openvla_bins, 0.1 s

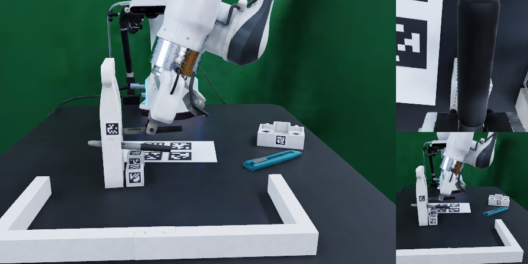R -86 -13 694, -34 91 23, 16 30 -94, 12. Camera 279, 1 -95 -30

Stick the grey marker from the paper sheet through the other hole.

126 128 128 128 128 128 31
